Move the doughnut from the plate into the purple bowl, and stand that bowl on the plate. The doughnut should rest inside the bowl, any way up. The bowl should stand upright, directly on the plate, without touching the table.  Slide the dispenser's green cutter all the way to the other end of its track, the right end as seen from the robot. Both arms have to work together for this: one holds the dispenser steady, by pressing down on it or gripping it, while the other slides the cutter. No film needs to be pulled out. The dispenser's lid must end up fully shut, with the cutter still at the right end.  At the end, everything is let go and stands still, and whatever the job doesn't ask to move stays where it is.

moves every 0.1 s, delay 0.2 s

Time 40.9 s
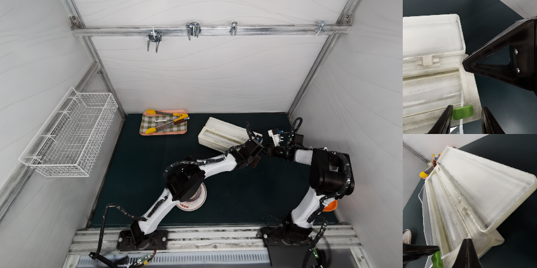C552 R572695386427543553567563540000 L564696373549569554577495437035

R501509495495501499500 L508496497501503497500
R501509495495501499500 L508496496501503497500
R501509495495501499500 L508496496501503496500
R501509495495501499500 L504486498501503497500
R501509495495501499500 L500476500501503497500
R505498494495501499519 L486464499501503497500
R509486494495501499519 L471452498501503497500
R514488500495501499540 L451446497501503497512
R520494510497502498529 L435439502503500497512
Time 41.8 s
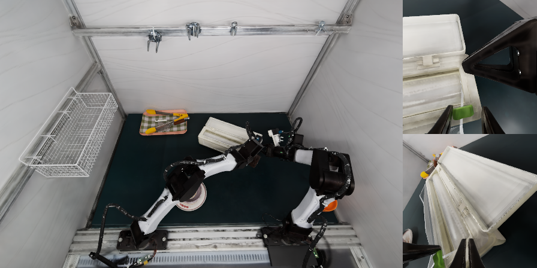C552 R571695385427543553566563540004 L564696373549569553577494437035

R524503520500502497540 L425439511506497496527
R526514526501503497535 L419441519509495495521
R512509531504501498531 L420447519511495495529
R500493537510500499514 L425452516512496495519
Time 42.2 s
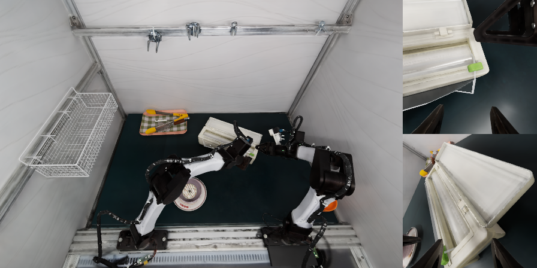C552 R573696385427549548566567533065 L548691365551574543573489433061

R488480543513499499508 L443455515512497495516
R478476546515499500500 L457456516512498495507
R483475539514499500500 L474459516513498495500
R495475531513500501500 L482463515512497496500
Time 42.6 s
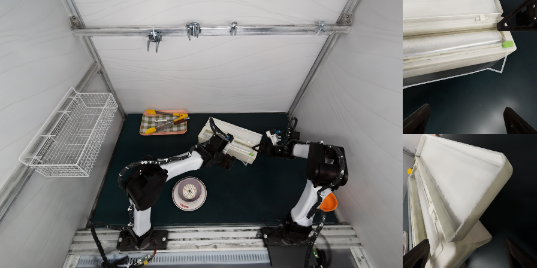C552 R572703389429553546568568528089 L527687365551574543574487434089

R505474527513501501500 L485465514512497497500
R508474525514501501500 L486465516512496497500
R507474524514500501500 L486465516512495497500
R506475523513500501500 L485465516511495497500
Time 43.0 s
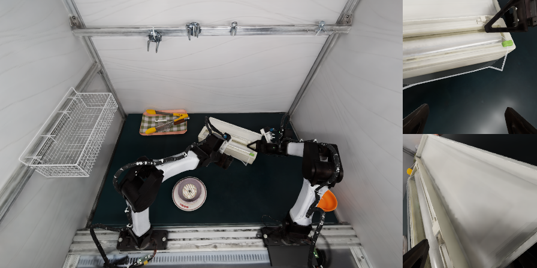C552 R567704392429554545569567529090 L525686365553573543573487433091

R506477520512499501500 L487467515510495497500
R504483513509499502500 L490473512508496498500
R502490506505499502500 L494484507505497499500
R499496501502498502500 L498495502
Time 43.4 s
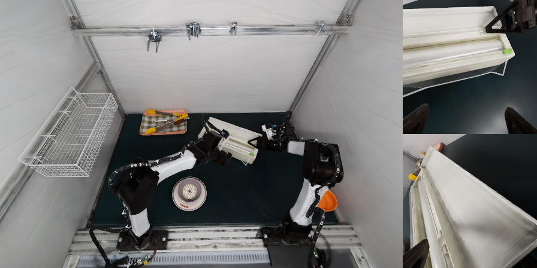C552 R569699397429550550569564533090 L523680368554569549574489433091

R498499499
L500502499
L500502499
L500502498
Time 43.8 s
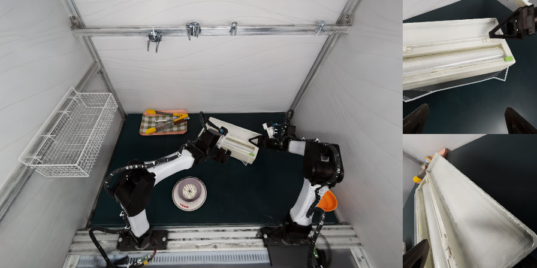C552 R569697398428547551567564536090 L522677369553567552575492434091

L501502498
L501502498
L500502499
L500502498
L501502499
L501502499
hold
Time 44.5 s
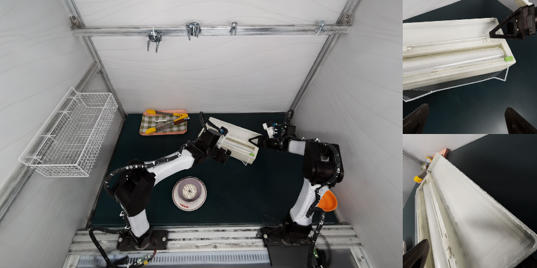C552 R569697398428547551567564537090 L522677369553567552575492435091

hold
hold
R500488500503499497492
R500476500506497495492
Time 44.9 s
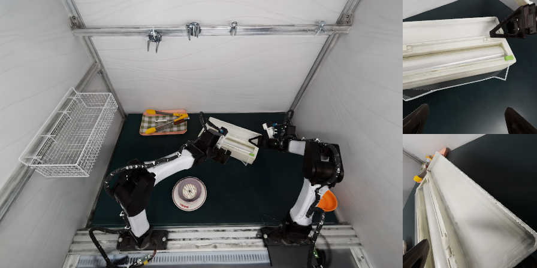C552 R569697398428547550567564537090 L522677369553567552575492435091

R501467494516491489473
R501460489525485483477
R498460483535479478472
R494467478539475475483
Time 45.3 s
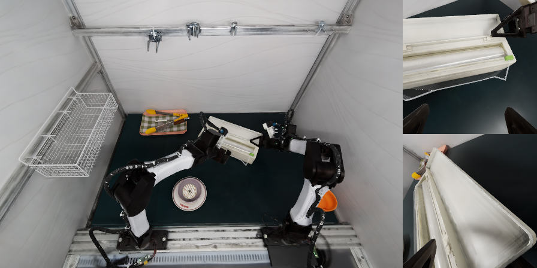C552 R570696397428549550569559541067 L522677369553567552575492435091

R493480477541473473485
R494492476540472472493
R495499477540472472493
R496501478540472472500
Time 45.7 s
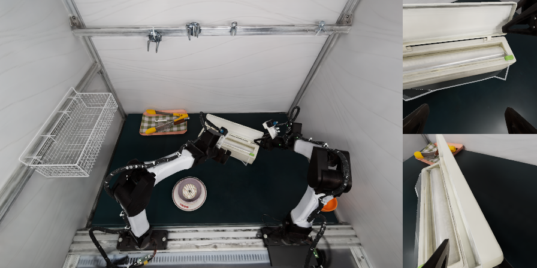C552 R570687393429548551566522571041 L522677369553567552575492435091

R494500477540473472495
R492499477541473473500
R495499478534478478500
R499500479527483483500
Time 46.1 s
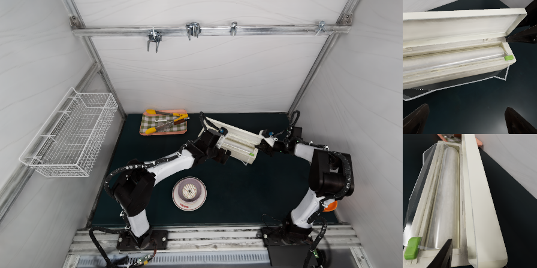C552 R569690387428549550545478586034 L522677369553567552575491435091

R507499480516489490500
R514496480510493495500
R519489482503498499512
R518482481497500501512
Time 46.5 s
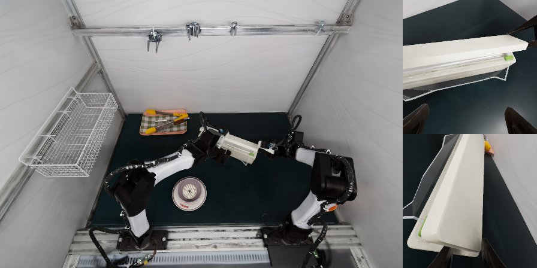C552 R571692382428548550526451583033 L522677369553567552575491435091

R515470484489504504540
R514458488484507506535
R510460489484507506532
R506470486483507506514
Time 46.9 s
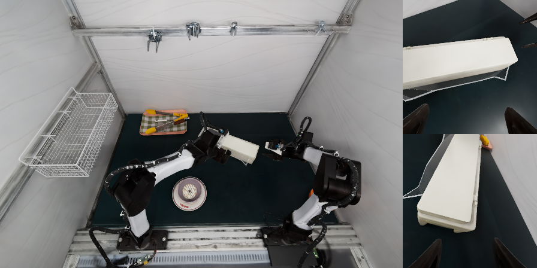C552 R579688380430550551528453584069 L522677369553567552575491435091

R499487484485505506507
R496496485488503505500
R496498488491503503500
R498497491494502502500
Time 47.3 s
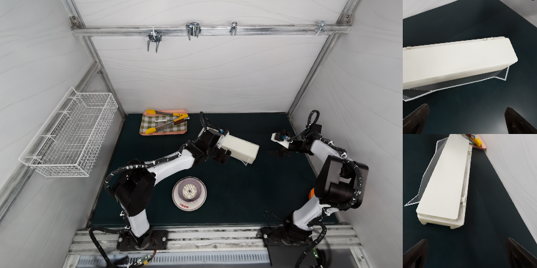C552 R582679380431553549533462587091 L522677369553567552575491435091

R498496494496502501500
R499495495497502501500
R499495496
R500495497
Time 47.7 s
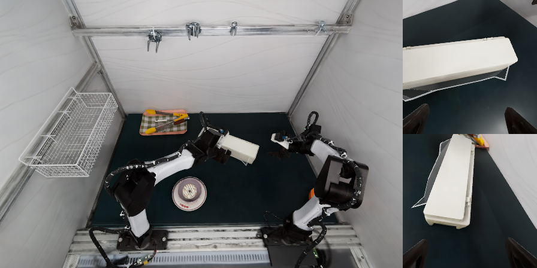C552 R581680379430553547534466588091 L522677369553567552575491435091

R500497498
hold
hold
hold
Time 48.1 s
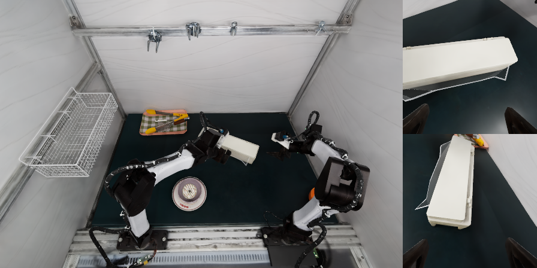C552 R581678378430554548535468588091 L522677369553567552575491435091

hold
hold
hold
hold
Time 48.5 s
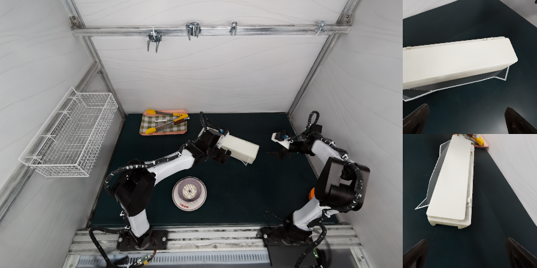C552 R581678378431554548536468588091 L522677369553567552575491435091

hold
hold
hold
hold
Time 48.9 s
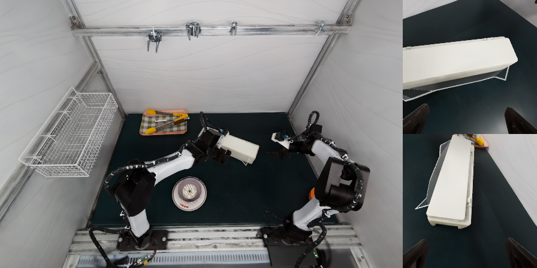C552 R581678378431554548536468588091 L522677369553567552575491435091

hold
hold
hold
hold
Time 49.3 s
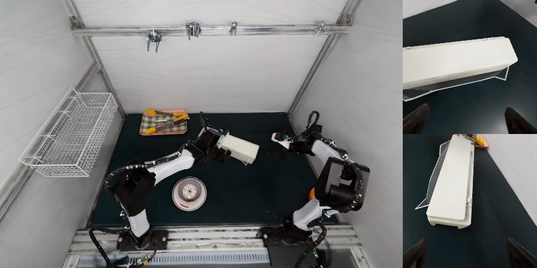C552 R581678378431554548536468588091 L522677369553567552575491435091

done
